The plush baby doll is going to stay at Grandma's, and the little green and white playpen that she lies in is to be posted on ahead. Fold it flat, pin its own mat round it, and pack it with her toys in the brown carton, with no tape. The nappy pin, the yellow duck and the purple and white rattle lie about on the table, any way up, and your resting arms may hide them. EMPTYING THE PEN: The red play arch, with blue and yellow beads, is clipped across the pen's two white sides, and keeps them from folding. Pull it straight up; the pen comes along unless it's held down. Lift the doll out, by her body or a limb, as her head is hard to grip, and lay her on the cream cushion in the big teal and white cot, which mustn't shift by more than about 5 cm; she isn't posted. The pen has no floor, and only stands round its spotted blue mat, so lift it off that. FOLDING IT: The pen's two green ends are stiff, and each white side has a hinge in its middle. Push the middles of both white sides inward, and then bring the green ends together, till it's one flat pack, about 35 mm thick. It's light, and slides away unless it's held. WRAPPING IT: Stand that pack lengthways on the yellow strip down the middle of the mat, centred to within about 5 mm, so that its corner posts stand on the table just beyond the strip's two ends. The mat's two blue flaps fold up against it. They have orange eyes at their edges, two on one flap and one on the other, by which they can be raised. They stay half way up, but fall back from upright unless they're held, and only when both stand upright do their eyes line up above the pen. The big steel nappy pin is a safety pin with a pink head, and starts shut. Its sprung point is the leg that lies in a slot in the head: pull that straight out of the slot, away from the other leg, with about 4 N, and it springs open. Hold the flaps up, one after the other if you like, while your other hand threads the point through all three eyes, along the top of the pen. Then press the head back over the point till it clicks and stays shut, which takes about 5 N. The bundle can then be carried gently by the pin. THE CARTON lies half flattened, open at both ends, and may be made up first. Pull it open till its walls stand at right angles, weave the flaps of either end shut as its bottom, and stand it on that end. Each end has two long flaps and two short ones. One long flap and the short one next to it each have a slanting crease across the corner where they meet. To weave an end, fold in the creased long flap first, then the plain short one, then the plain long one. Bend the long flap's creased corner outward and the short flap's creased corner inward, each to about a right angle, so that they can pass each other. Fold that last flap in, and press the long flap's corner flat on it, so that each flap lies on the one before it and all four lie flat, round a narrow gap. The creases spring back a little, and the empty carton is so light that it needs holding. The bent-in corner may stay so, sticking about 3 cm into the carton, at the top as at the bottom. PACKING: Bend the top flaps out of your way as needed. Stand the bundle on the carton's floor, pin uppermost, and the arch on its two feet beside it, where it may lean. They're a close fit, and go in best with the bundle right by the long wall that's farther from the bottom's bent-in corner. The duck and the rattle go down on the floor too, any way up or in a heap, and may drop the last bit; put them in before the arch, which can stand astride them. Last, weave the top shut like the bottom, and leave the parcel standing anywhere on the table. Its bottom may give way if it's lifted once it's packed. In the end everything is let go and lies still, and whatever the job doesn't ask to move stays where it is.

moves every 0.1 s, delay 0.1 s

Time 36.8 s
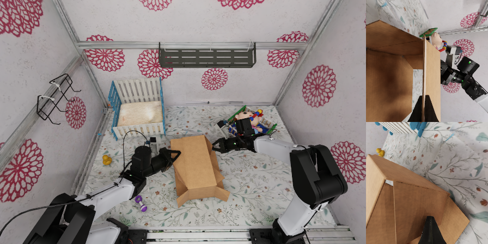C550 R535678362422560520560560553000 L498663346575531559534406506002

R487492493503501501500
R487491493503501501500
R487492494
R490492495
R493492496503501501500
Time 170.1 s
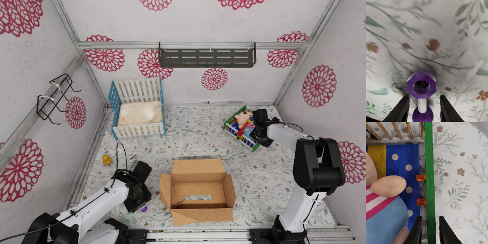C550 R608687379541584535568498427024 L456699302500600500579500562040

R498501501
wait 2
R498501500
hold
R499501500500500501476 L500500500499500500460
R499501500500500501476 L500500500500500500460
R499501500500500501490 L500500500500500500482
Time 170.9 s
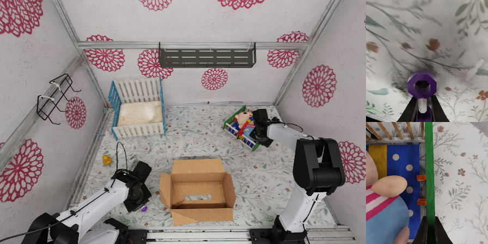C550 R608687379540584535568498427009 L456699302500600500579500562013

R499501500500500501491 L500501500500500500492
R499501500500500501491 L500501500500500500492
R499501500500500501491 L500501500500500500492
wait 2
R499493500 L500491500
R499485500 L500480500
R499476499 L500471500
R499468499 L500465501
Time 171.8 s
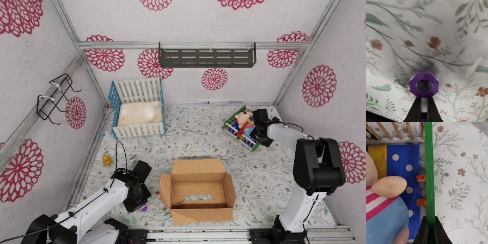C550 R608687379540585535568498427009 L456696302500600500579500562009

R500458499 L498466497
R500448500 L497467494
R501439501503500499492 L497467493497500501492
R502432501505500499492 L497467494497500501492
R502428501506501499492 L497467494
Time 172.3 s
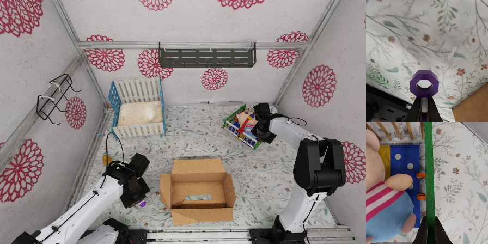C550 R607679379538587531569495427009 L456684303501600502579498561009

R502429499506501499492 L496467494
R502431498505501499492 L496466494
R502433496505501499492 L496466494
R502447495505501499492 L497476494
R502462495504501498492 L497487494
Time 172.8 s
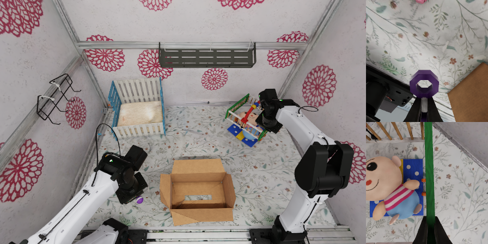C550 R607661380538587532569497427009 L456671303501600501579499561009

R502475494503501498492 L497495494
R502477497504501498492 L498496497
R502475501507501499492 L498496499
R502474503508501499492 L499496500
R502474504508501499492 L499496501
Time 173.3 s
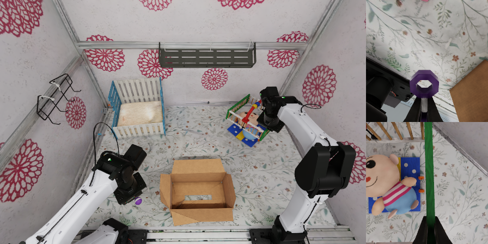C550 R607659378538588529569494428009 L456670301500600499579501561009

R502474504508501498492 L499496501
R502474504508501498492 L500496501
R502474504508501499492 L500496501
R502474504508501499492 L500496501
R502474504508501498492 L500496501
R502474504508501498492 L500496501
R502474504508501498492 L500497501
R502474504508501498492 L500497501
R502474504508501499492
R502474504508501499492
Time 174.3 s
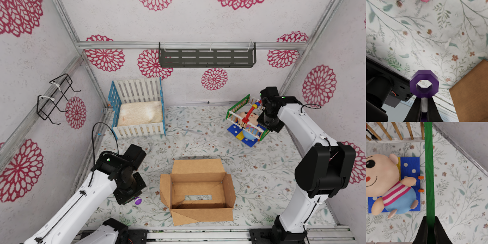C550 R607659378538588529569494428009 L456669301500600499579500561009

R502476504508501498492
R502478502507501498492
R502478502507501498492
R503478502507501498492
R503478502507501499492
R503478502507501498492
R502478502507501498492
R502478502507501498492
R503478502507501499492
R503478502507501499492
R502478502507501498492
R502478502507501498492
R502478502507501498492
R503466502507499499492 L506492504502508499492
R503453502507498499492 L513484508503516498492
R497448501507495499492 L519478511503523497492
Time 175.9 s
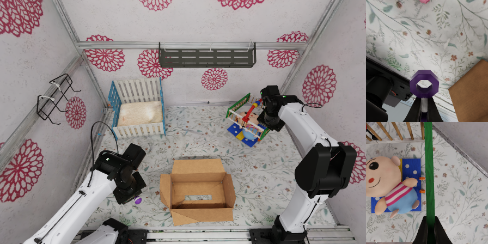C550 R607656379538587531569495428009 L456667302501600501580499560009

R491453499505493499492 L521478510502527497492
R481468494501490499492 L521480507501529498492
R473478494499487499492 L521480505502530498492
R460488495500484500492 L523480504502530498492
R453491496501482501492 L523480503503530498492
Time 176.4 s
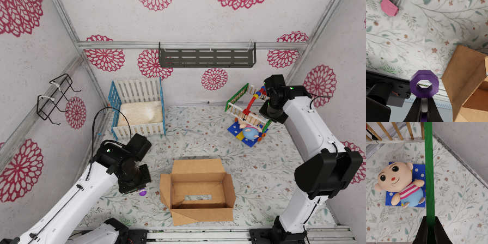C550 R603643380536585538575497434009 L464657307506600506594492533009

R466491497502487501491 L516488501501522499492
R466493498502487501491 L516488501501522499492
R464496499502487501491 L517486501502524499492
R472497499502489501491 L516489501501520499492
R465497500503487501491 L518488501502522498492
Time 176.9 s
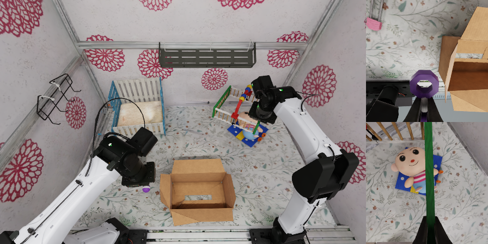C550 R589643378529586542586496449009 L470650308511599508599489505009

R462496500504486501492 L519487500502523498492
R457498501504484501492 L523482501504527498492
R453501501504483502491 L525480500505529498492
R456507502504483502492 L527488500504530499492
R461512502504485503491 L528496500502530500492
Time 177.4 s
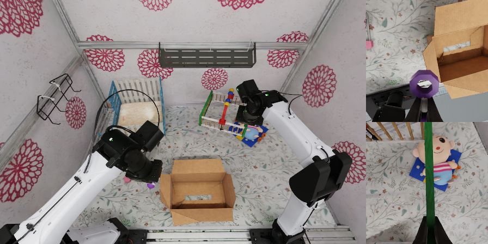C550 R574645377521586546594496466009 L477642309516598510596487477009

R466519503504486503492 L529507502500530501492
R468523505505486503492 L531513503499530501492
R470527506505487503492 L534522504499531501492
R470528507506487504491 L538528505499531500492
R469527508507487504491 L540534505499531500492
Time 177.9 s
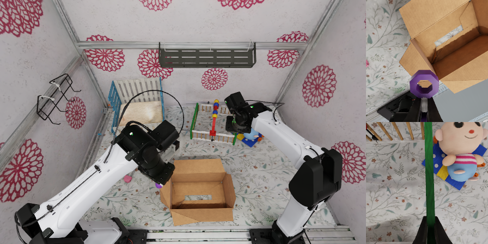C550 R563659375514588546598494482009 L487645309515599502583488446009

R469527509507487505491 L539540503498531500492
R475513510507490505491 L529531502499523500492
R476514511507491505491 L528531501498523499492
R475519510506491504491 L529533498498524499492
R479518507505492503491 L524530497498520499492
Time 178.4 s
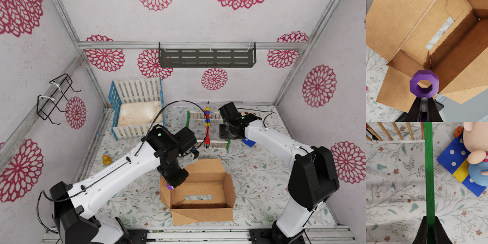C550 R557669376506587549600497493009 L497655310512599495564488424009

R480521505503492502491 L525536494497521500492
R482522507503493503491 L525537493497523499492
R485520506502495502491 L522531493497520499492
R488522504501496502491 L522536490496521499492
R489520504501497502491 L522539489496523499492
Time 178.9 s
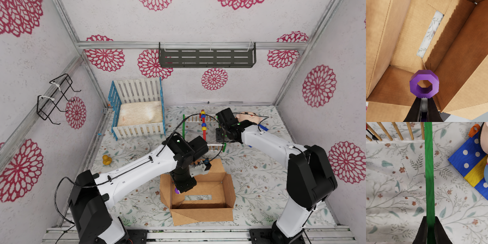C550 R553675376502586552600498499009 L504666308508599488545486412009

R490516504501497502491 L519533489496520499492
R491517504501498502491 L519538487495521500492
R491518503 L517537486496521499492
R492517502 L515534486496519499492
R492518502 L512534485496518499492
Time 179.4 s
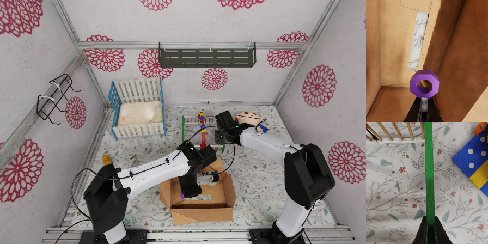C550 R552678377502585553600498500009 L509676305504599483526483405009

R492516502 L511530488496515499492
R492516502 L509529488496514499492
R492515501 L508526488496512499492
R492513501 L506522489496510499492
R492513501 L505519491497507499492
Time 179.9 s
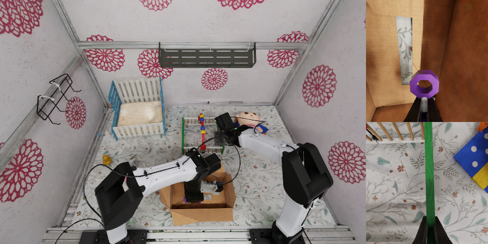C550 R552682377501585553600498500009 L512685302501598480509480402009

R492514501 L504519492497505499492
R493515501 L502520492497504500492
R493516500 L502521492497503500492
R493516500 L502521492497503500492
R493514501 L502518492497503500492
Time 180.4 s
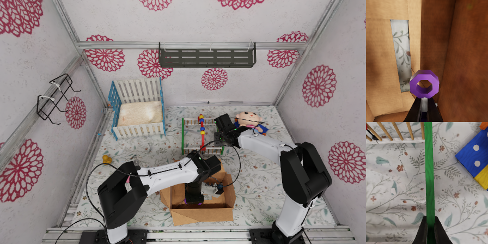C550 R552683377501585553600498500009 L513689302501598480506480402009

R493512501 L502515492497503500492
R493510501 L502512492497503500492
R493510500 L501512492497503501492
R493510500 L500511492497503501492
R494509500 L500511492497503501492
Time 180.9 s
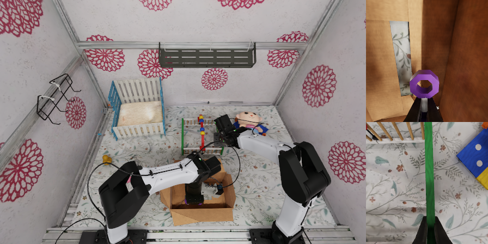C550 R552685377501585553600499500009 L513690302501598480506480402009

R495507500 L500511492497503501492
R495506500 L500511492497503501492
R495506500 L500511492497502501492
R496506500 L501510492497502501492
R496506500 L501510492497502501492
R496506499 L501510492497502501492
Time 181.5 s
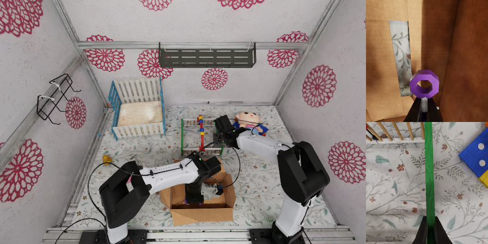C550 R551685377501585553600499501009 L513690302501598480506480402009

R497504500 L501510492497502501492
R497504500 L501510492497502501492
R497504500 L500509493498502500492
R498504500 L500506495
R497504500 L500503498
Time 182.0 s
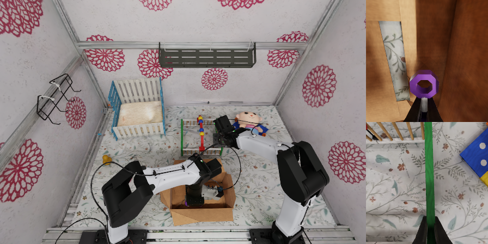C550 R551686377500585553600499501009 L513692301500598478505478402009

R498503499
R498503499
R498503499
R499502499
R499502499
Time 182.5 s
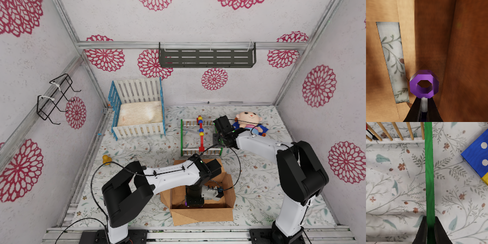C550 R550686377500585553600499501009 L514693300501598478504478403009

R499502500
R499502500
R499502499
R499502499
R499504500 L500499500500500500520
R499505500 L500499500500500500520
R499505500 L500499500500500500517
R499505499
R499504499 L499485503501498500500
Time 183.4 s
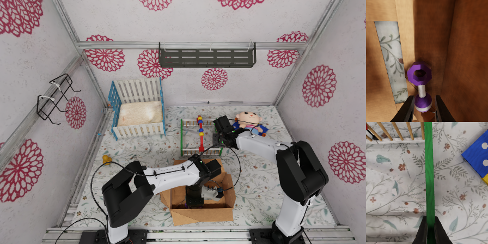C550 R550686377500585553600499501009 L513693300500598478504478403028

R499504499 L499470506502496499500
R500504499 L499461508502495499500
R500504499 L500451512504493498500
R499504499 L497446514505491498500
R500504499 L494452514504490499500
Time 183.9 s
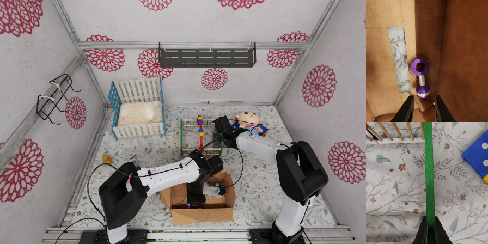C550 R550686377500585553600500501009 L515684301503598479505479402028

R500504499 L490455519506486499500
R500504499 L487457525508482499500
R500504499 L488467521507484499500
R500504499 L489465526509481498500
R500504498 L489464529511479497500
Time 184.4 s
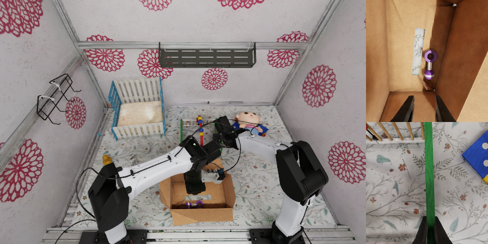C550 R550686377500585553600500501009 L514671307508598485517483403028

R500503498 L492470525510482497500
R500503498 L491466529511480496500
R500502498 L491463530512478496500
R500502498 L492469526510482496500
R501502498 L491465529512480495500
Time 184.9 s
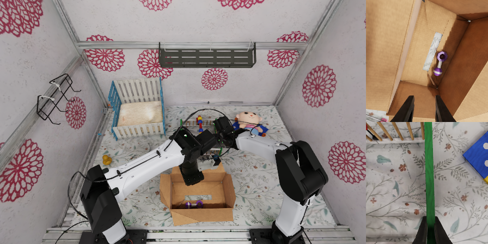C550 R550687377499584554600500502009 L512663315513599494535490407028

R501502498 L490462531512478495500
R501502498 L492467527511482496500
R501502498 L491464530512480495500
R500502498 L489463531512478496500
R500502498 L488466537514474494500
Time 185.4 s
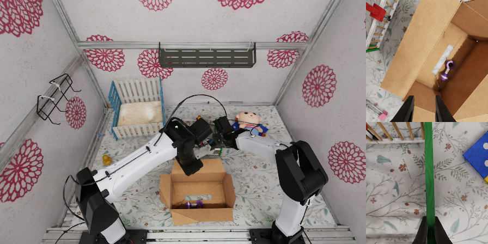C550 R550687377499584554600500502009 L510653324518598508554497416028

R501502498 L487471541516472494500
R501502498 L486485541515471494500
R501502498 L489492543517471493500
R501502498 L490504544518471492500
R501502498 L492512545518471491500
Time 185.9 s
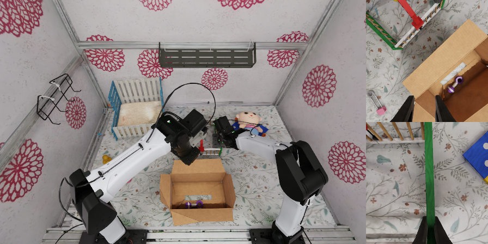C550 R550687377499584554600500502009 L507649333517596522573503432028

R500502498 L495506539517477492500
R501502498 L497506543518477491500
R501502498 L498506545520476490500
R500502498 L496504539517479491500
R500502498 L495505541518478491500
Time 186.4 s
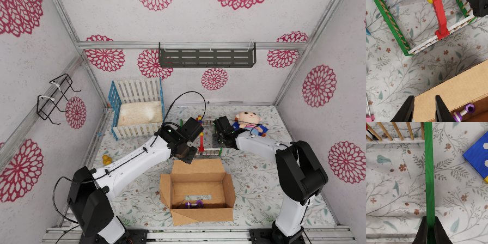C550 R550687377499584554600500502009 L504661343512592537588507454028

R500502498 L496506545519476490500
R501502498 L496505540517479492500
R501502498 L495508541517479492500
R500502498 L496509541516479493500
R500502498 L494512539515479494500
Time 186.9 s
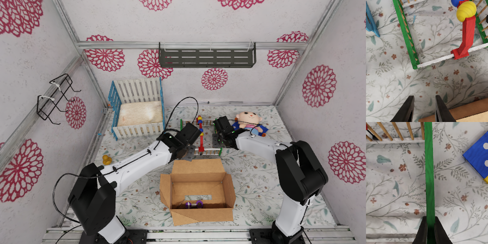C550 R550687377499584554600500502009 L503667351510587549595506471028

R500502498 L495506532513483495500
R501502498 L495502529512485495500
R501502498 L494499528512486495500
R501502498 L494501527511486496500
R501502498 L492503524510487497500
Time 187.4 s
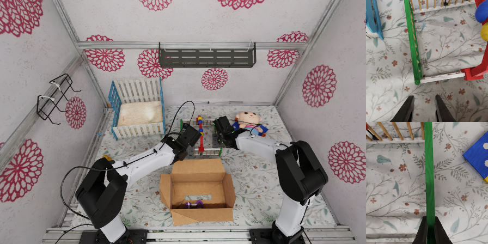C550 R550687377499584554600500502009 L502674358505582557599504486028

R501502498 L493502522509488497500
R500502498 L492500521509489497500
R500502498 L492499521509489497500
R500502498 L492500521509489498500
R501502498 L492500519508490498500
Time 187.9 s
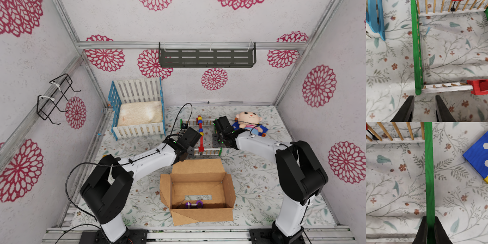C550 R550687377499584554600500502009 L502677361503579561600502493028

R501502498 L493498517507491499500
R500502498 L493496515507492499500
R501502498 L493494514507493499500
R501502498 L493493513506494499500
R501502498 L493494513506494499500
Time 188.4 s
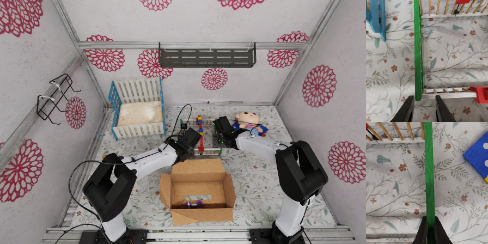C550 R550687377499584553600500502009 L501678363501578562600501496028

R501502498 L493494512506494500500
R501502498 L493494512506494500500
R500502498 L493494512506494500500
R501502498 L493494512505494499500
R501501499 L493494512505494499500
R501501499 L494495510505495499500
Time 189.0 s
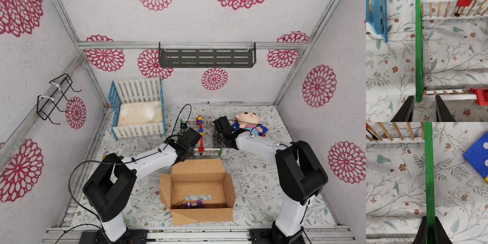C550 R550687377499585553600500501009 L501678363500578563600501498028

R500501499 L495496509504496500500
R501501499 L496496508504496500500
R501501499 L496497508504496500500
L496497508504496500500
R501501499 L496497507503496500500
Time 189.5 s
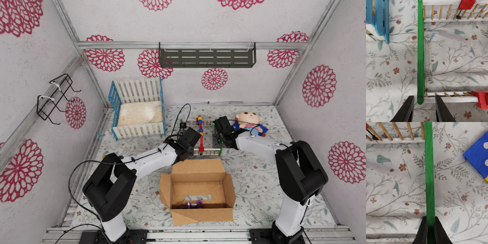C550 R550687377499585553600500501009 L501678364500577564600501499028

L496497507503497500500
R501501499 L496497507503497500500
L496497507503497500500
R501501499 L497497507503497500500
R501501499 L497497507503497500500
L497497506503497500500
L497497506503497499500
L497496506503497499500
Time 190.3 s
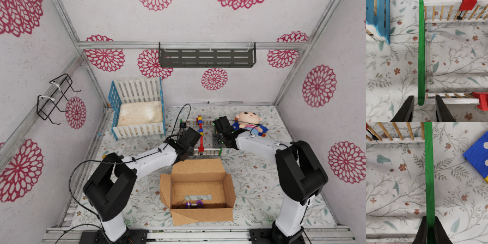C550 R550687377499585553600500501009 L500678364499576564600502499028

L497497506502497499500
L497497505502498500500
L497497505502498500500
L497497505502498500500
L497497505502498500500
L497497505502498500500
L498497505
L499497504
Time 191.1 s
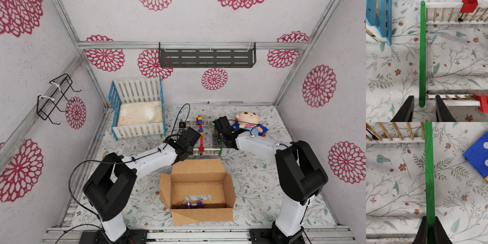C550 R550687377499585553600500501009 L500677365498576565600502501028

L500498502
L501498502
L501498502
L501504507
L501510513
L501510513
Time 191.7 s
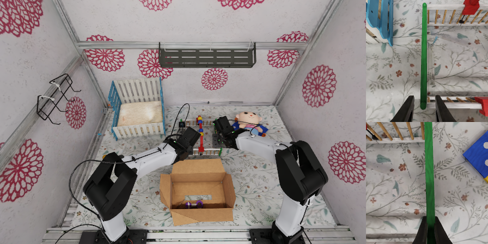C550 R550687377499585553600500501009 L499677365498575566600502501028

L502509514
L504505514
L506503514502502498500
L506501512502502498500
L508499510502502498500
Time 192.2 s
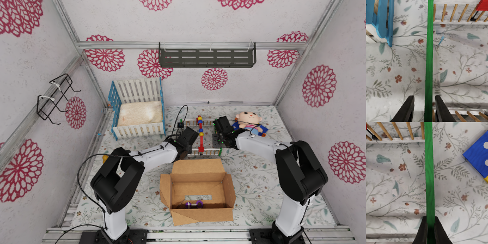C550 R550687377499585553600500501009 L497684370495576565600503504028

L508499510502503497500
L508500511501502498500
L507501511501502498500
L507502510500503498500
L507501508501503498500
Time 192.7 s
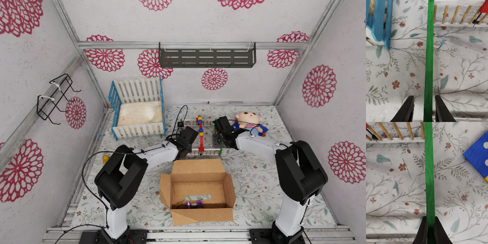C550 R550687377499585553600500501009 L497686372495575566600503505028

L507499506501503498500
L508497505501503498500
L508496503500503498500
L507497503500503498500
L507497503500503498500
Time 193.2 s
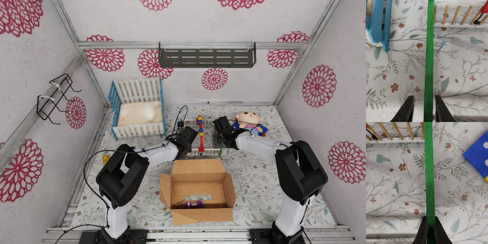C550 R550687377499585553600500501009 L498687374495575566600502504028

L507497503500502498500
L507497503
L507497502
L506497502
L506497502
L506497502
L506497502
L506497502
L506497502
L505497502
L503499501
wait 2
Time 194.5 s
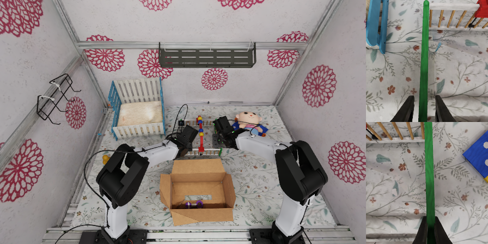C550 R550687377499585553600500501009 L499686375498575566600500503028

hold
R500500500500500500525 L501501499500501501472
R500500500500500500525 L501500500500501500472
R499484501500500500520 L500500500500501500489
R497465505502501502500 L500500499500501500492
R496459507504501503500 L501500499500501500492
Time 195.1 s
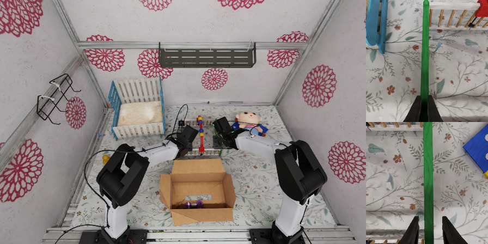C550 R551689375501587549600497503033 L499686375498575566600501503009

R491451509504502504500 L500500499500501500492
R488447508504502504500
R486446509505502505500
R480449510505502505500
R478455508502503504500
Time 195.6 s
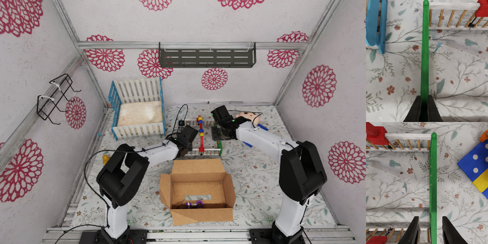C550 R548674379500587550600497505033 L499686375498575566600500503009

R477459509502503504500
R472468513501504504500
R471478512499504503500
R475485511499504502500
R472489512499504502500
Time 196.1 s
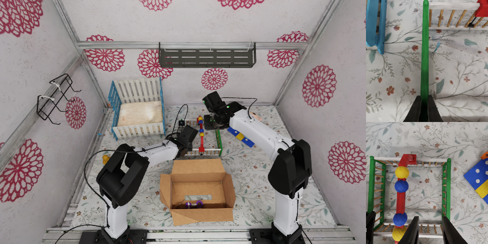C550 R536660384497586551600499507033 L499686375498575566600500502009

R471491512498505502500
R477491512500505502500
R483506507498505501500
R491516502496505499500
R492513505498505500500
